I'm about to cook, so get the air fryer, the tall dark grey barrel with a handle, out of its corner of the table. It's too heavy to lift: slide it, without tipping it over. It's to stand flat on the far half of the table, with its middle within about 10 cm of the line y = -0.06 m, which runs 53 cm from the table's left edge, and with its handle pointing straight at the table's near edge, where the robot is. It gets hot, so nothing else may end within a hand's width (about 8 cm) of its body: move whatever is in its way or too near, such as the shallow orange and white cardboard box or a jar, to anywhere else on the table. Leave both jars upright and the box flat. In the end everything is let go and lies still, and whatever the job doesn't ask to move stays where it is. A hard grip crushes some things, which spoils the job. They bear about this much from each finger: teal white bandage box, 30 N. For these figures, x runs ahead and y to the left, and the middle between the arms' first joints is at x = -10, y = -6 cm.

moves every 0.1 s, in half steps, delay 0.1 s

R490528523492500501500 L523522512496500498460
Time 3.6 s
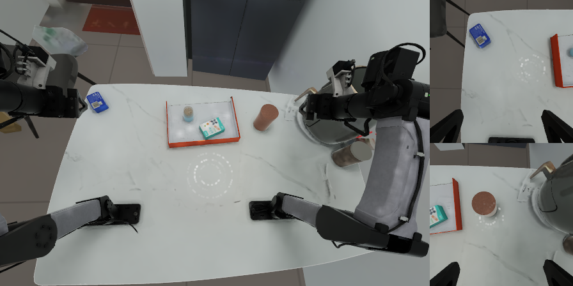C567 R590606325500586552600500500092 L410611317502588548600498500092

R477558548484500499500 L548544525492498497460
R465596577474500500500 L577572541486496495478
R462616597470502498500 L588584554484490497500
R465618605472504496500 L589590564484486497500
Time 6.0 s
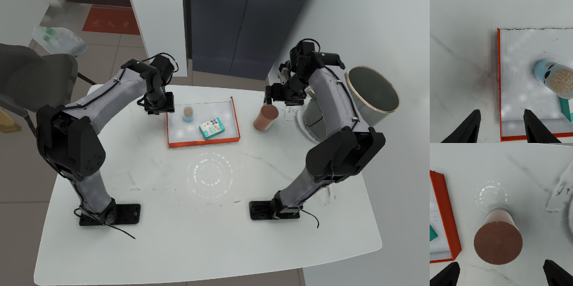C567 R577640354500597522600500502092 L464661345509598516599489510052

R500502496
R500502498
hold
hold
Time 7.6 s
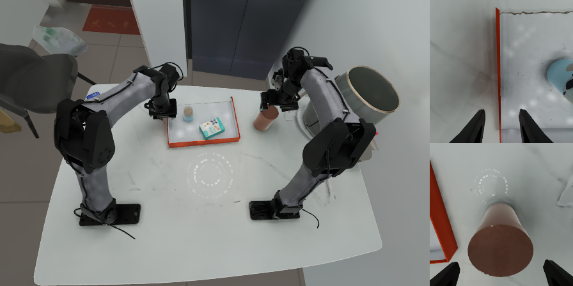C567 R576651352500600510600500503092 L465671343505600506599494511041

R498554504490500501500 L496532496492498505500
R498546504492500501500 L496526498494498504500
R498540502494500500500 L496518498
R498534502494500500500 L498508500
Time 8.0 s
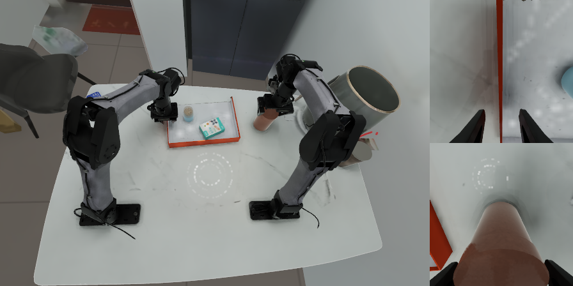C567 R576658351500600502600500503092 L465677342503600501599497511041

R498526502
R498520502
R498512502
R498510504
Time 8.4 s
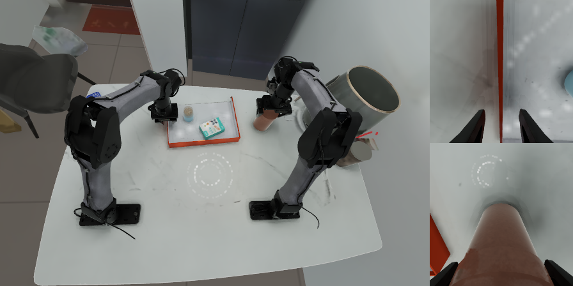C567 R576661352500600500600500503092 L465677342503600501599497511041

R498510502
R498508500
R498506498
hold
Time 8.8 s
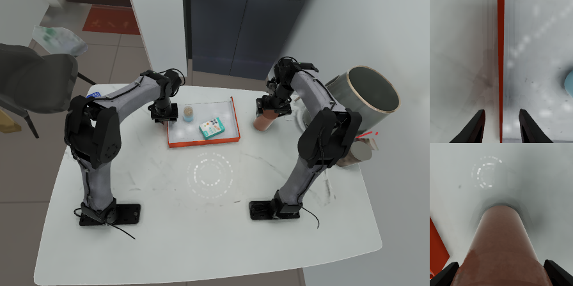C567 R576661352500600501600500503092 L465677342503600501599497512041

hold
hold
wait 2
R500502498500500500495 L498500502502500500495
R500502498500500500495 L498500502502500500495
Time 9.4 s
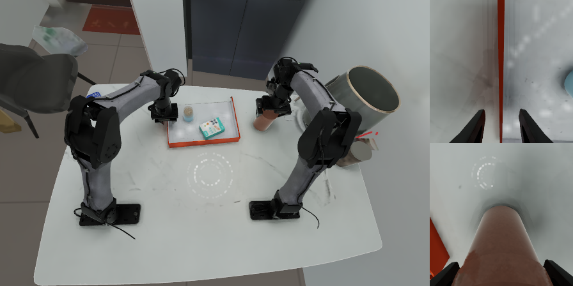C567 R576662352500600501600500503092 L465677342503600501599497512041

R500500500500500500490 L500500502500500500490
R500496502502500500490 L500500502500500500490
R500496502502500500490 L500500502500500500490
R500496502502500500490 L500500502502500500490
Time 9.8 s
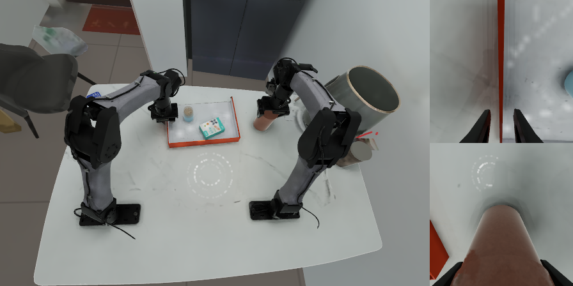C567 R576662352500600500600500503079 L465677342503600501599497512027

R500496502502500500490 L500500502500500500490
R500496502502500500495 L500500502500500500490
R500496502502500500495 L500500500500500500492
R500496502502500500495 L498500500500500500493
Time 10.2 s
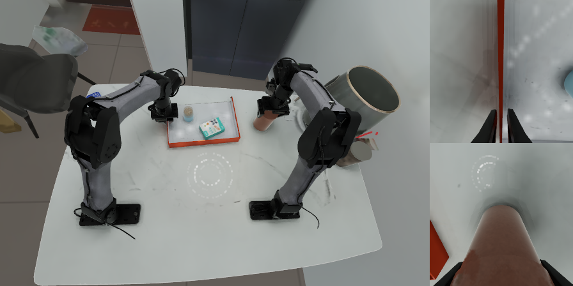C567 R576662352500600500600500503078 L465677342503600501599497512012

R500496502502500500505 L500500500500500500495
L500500502500500500495
hold
hold
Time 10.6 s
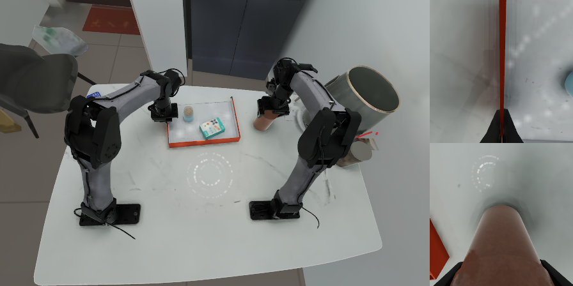C567 R576662352500600500600500503078 L465677342503600501599497512003

hold
R504462496512500501500 L473500490500502500505
R506426494526500502500 L447500480
R531418458528512500500 L422500467
R555418428528526498500 L401500457
R578444403522536497500 L393500453
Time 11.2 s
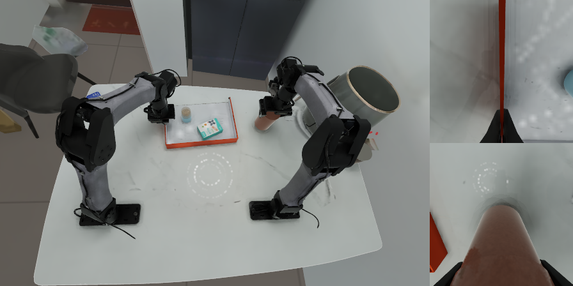C567 R577656347500600508600500502078 L460677340504600502599496512003

R591470396516542497500 L397500455500506502500
R593486396512542495500 L401500455500508502500
R591488400514540493500 L401498455500510502500
R591486400514540493500 L403498456500510502500
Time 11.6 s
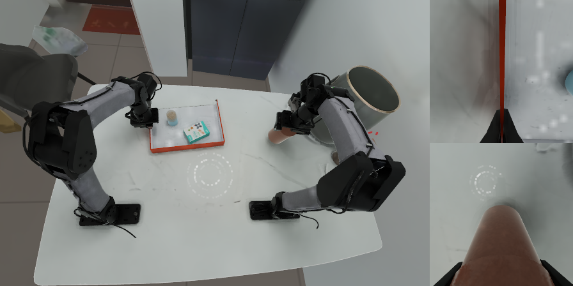C567 R589652327502599512598500481078 L445678335504600501599496513003

R591484398513540491500 L403498454500510502500
R584492406513536491500 L405498452500510502500
R576502413511532491500 L407498452500512504500
R552524440496518500500 L409498452500512504500
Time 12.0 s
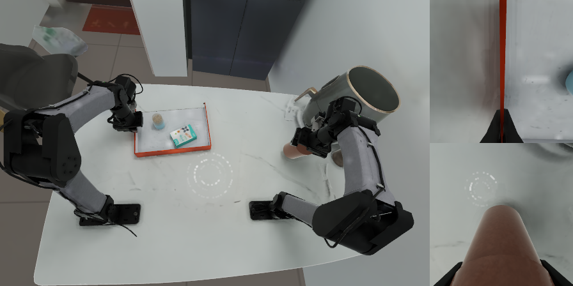C567 R603651309507598516591500458078 L431678330504600501599496513003

R536538466482506507500 L409496452502512502500
R517542491479496511500 L408496450502512502500
R510544495479494513500 L408496450502512502500
R508530497485496509500 L413496452502512502500
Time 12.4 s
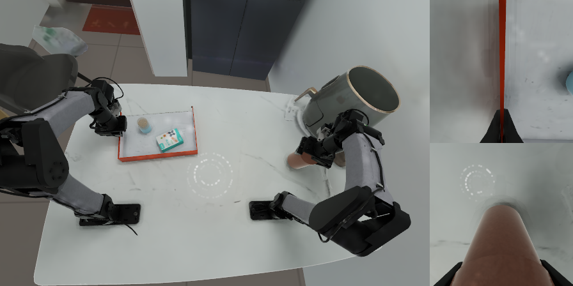C567 R608657302504600507588499452078 L416678324504600500599496512003

R508522497488498507500 L415496454502512502500
R506512500494498504500 L417496451502514502500
R506504502 L417496451502514502500
R506500502 L418494449502514502500
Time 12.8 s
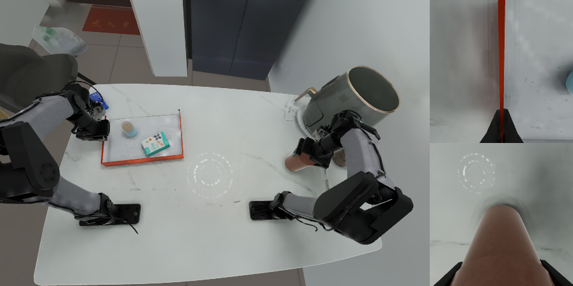C567 R608661302501600501588500453078 L402678319504600501599496512003

R508500501 L418496449500514502500
R506500502 L420496449500514502500
R506500502 L421496451500514502500
R506498502 L427496455500514500500
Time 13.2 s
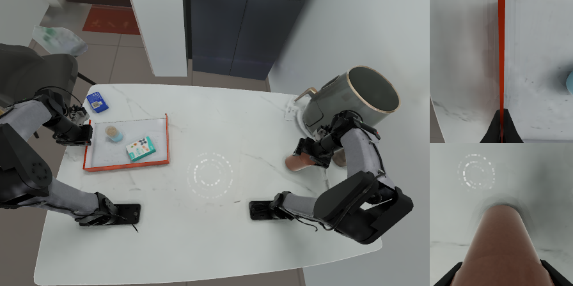C567 R608661302501600501588500453078 L388678313504600501599496511003

R506498502 L433496460500514500500
R504496502 L446494470502514500500
R502496504 L454496477500514500500
R502496504 L467496484500512500500
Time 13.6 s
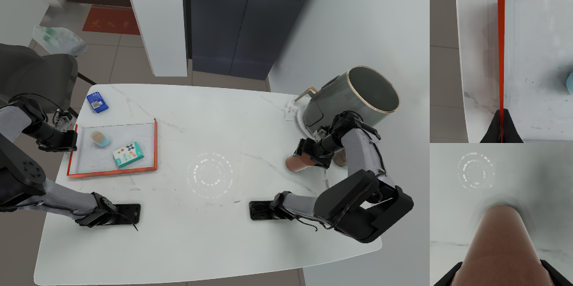C567 R609662302500600500588500453078 L377678307503600501599497510003

R502496504 L473496486500510500500
R502496502 L485496489500508500500
L491496491500506500500
L495496492500506500500
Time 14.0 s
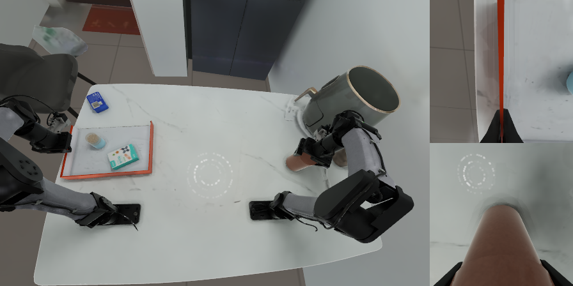C567 R609661302501600501588500453078 L373678306503600501600497507003

L495496492
L495496492
L495496492
L498496494
L500496496
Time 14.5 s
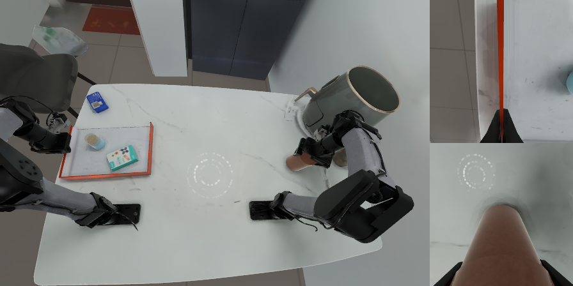C567 R609661302501600501588500453078 L373678306503600501600497506003

L502496498
L502496498
L502496498
L502496498
L502496498
L502496498
L502496498
L502496498
L502496498
L502498498
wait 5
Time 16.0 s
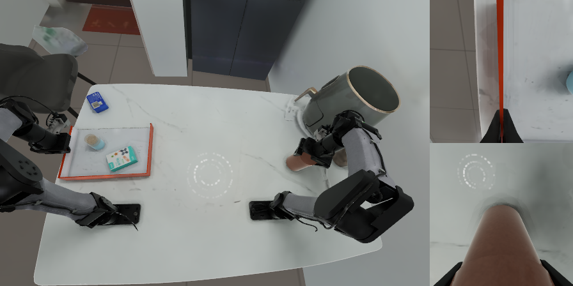C567 R609661302501600501588500453078 L372677306503600501600497504003

hold
hold
R498500500500500500515 L502500500500500500524
R498500500500500500515 L502500500500500500524
R498500500500500500510 L500502500500500500515
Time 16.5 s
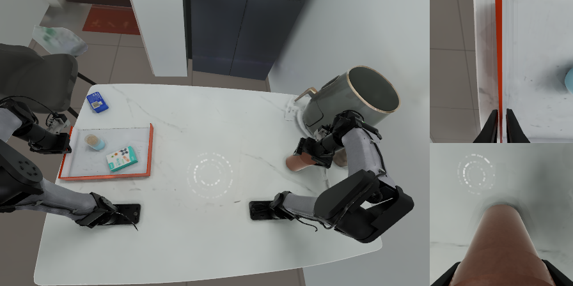C567 R609661303501600501588500453087 L373677305503600501600497504019

L498504502
L498504502
L498504502
R498466498510500493500 L498476502509500507500
R500430500519500489500 L498446504517500515500
R500400526535504478500 L498410504525500520500
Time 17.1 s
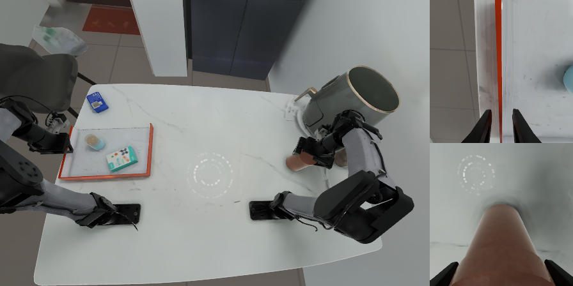C567 R609659303502600503588500453091 L373675305502600503600498504026

R498388552544510469500 L500394500528500524500
R496440594542518469500 L506394494517500513500
R499488628540528469500 L507396491504500504500
R512520656542538467500 L504404496
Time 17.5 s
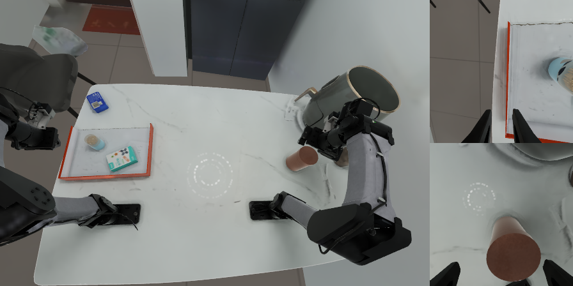C567 R607645311515596523588498452091 L372657306490598517599510505026

R524530675548544465500 L506414494
R530532680552546462500 L509454487496500496500
R532526684557548460500 L509484487494500494500
R531520686561548458500 L507500489496500496500
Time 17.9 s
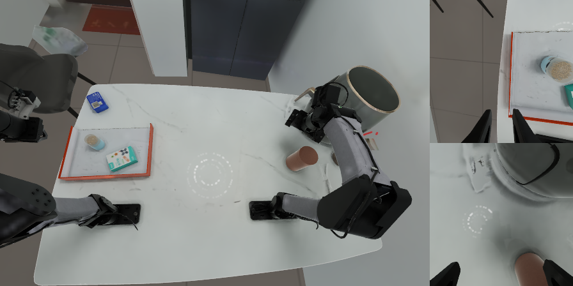C567 R605651333532589534581494441091 L372644306489598518599510505026

R529512688563546458500
R544502681567546457500 L496498502
R560488678571544457500 L496498504
R578482647568542461500 L496498504
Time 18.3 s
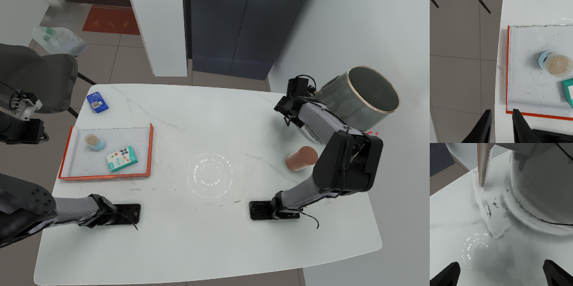C567 R605660354549577541571491430091 L373645305491598516600509505026

R584482619562536466500 L496498504
R563474576548526475500 L496498504
R543466547537520481500 L496498504
R530462530529514486500 L496498504
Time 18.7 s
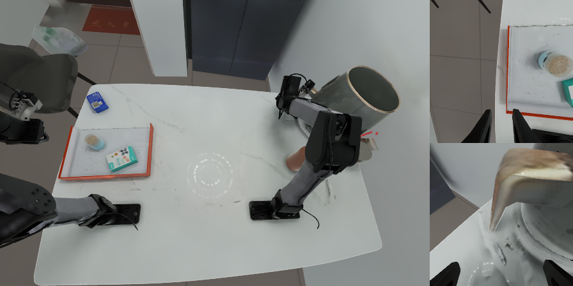C567 R614664371566559548560498420091 L373645305491598516600509505026

R522470523521512491500 L496498504
R519478517518510493500 L496498504
R517482515516508493500 L498498504
R515488513514508493500
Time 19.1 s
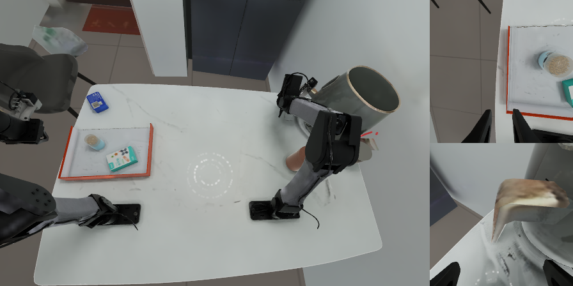C567 R615661373569553549557502418091 L373644305490598516599509505026

R511494509510506495500
R506498506506504498500
R502496502
R500498502
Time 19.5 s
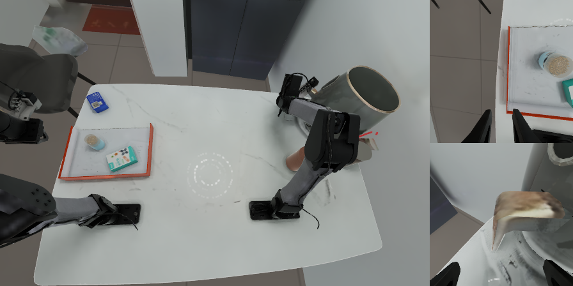C567 R617660374572549549555504417091 L373644305490598516599509505026

hold
hold
hold
R515510515498498502495
R530520532498498502495
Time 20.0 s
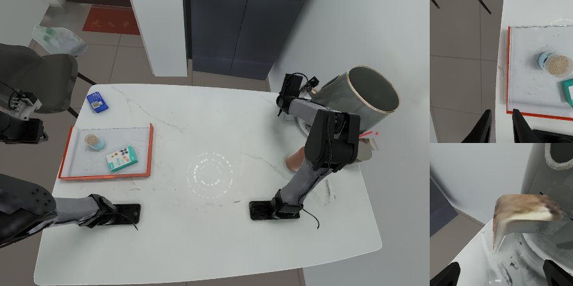C567 R617659375572549550555505416091 L373644305490598516599509505026

R539526537498498502490
R532532536496494502490
R526528526496492500490
R525524520496492500490
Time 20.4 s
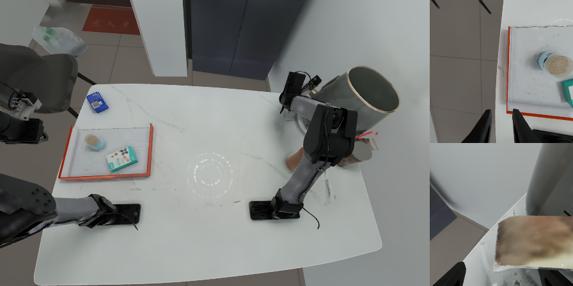C567 R622662379573549548553506415079 L373644305490598516599509505026

R523520514496494500490
R519516515496494500490
R511512509496494500490
R506510506496494500490
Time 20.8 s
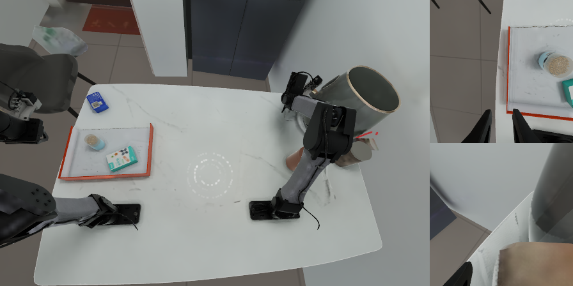C567 R626664382573549549553505415063 L373644305490598516599509505026

R500508504496494500490
R496508504496494502490
R494508506496494502490
R492508507496494502491
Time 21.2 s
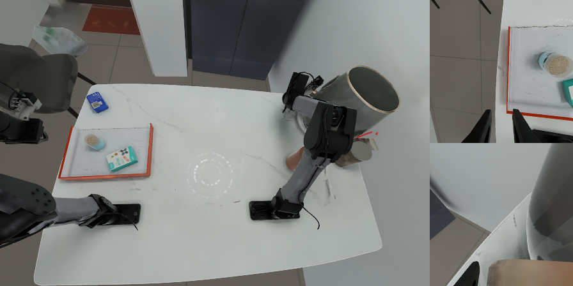C567 R627665382573548548553505415048 L373644305490598516599509505026

R494508504496494502494
R494508500496494500500
R496506500
R498504498
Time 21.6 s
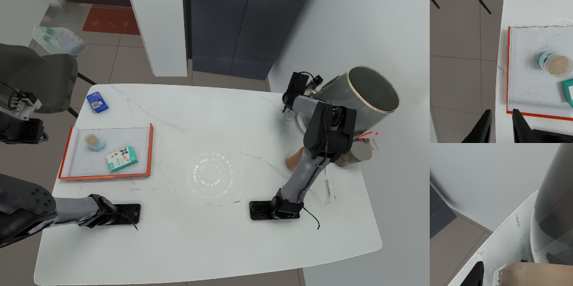C567 R627665383572549550555505416041 L373644305490598516599509505026

R500504498
R500504496
R500504496
R500504496
R500504496
R500504496
R500504496
R500504496
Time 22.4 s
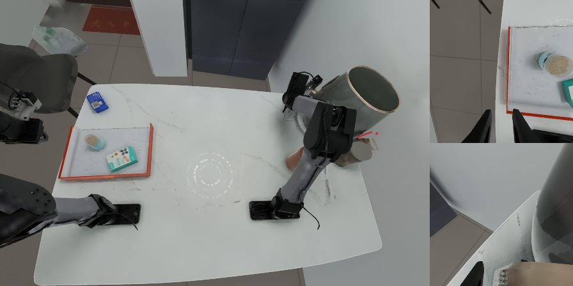C567 R626665383571549550556504417041 L373644305490598516599509505026

hold
hold
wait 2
R500498500500502500495
R500498500500502500495
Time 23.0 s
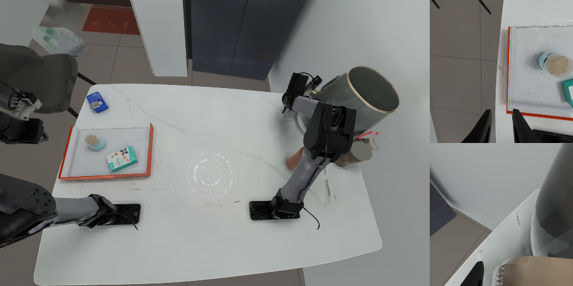C567 R626666383571550550556504417040 L373644305490598516599509505026

R500498500500502500490
R500498500500502500490
R500498500500502500490
R500498500500502500490
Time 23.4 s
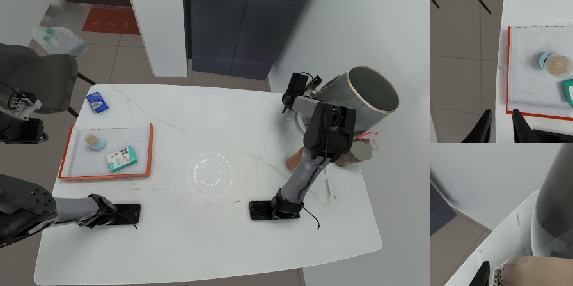C567 R626666383571550550556504417027 L373644305490598516599509505026

R500498500500502500490
R500498500500500500490
R500498502500500500491
R500498500496498498491
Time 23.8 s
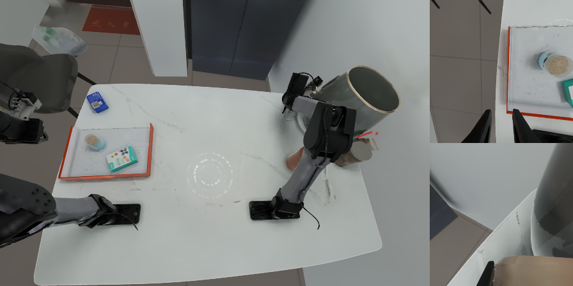C567 R626666382571550550553508416017 L373644305490598516599509505026

R500498500494496494492
R500498500491494493495
R502498500489494493495
R502498500489494493505
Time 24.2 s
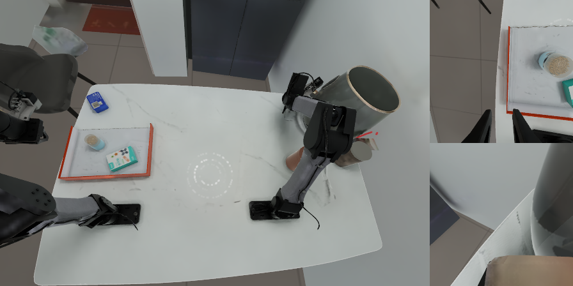C567 R626666382571550550552510415016 L373644305490598516599509505026

R502498500489494493500
R500498500489494493500
R500498500489494493500
R484452531514490495490
R466406560538486497490
R453368577548482495490
R438328596555476488492
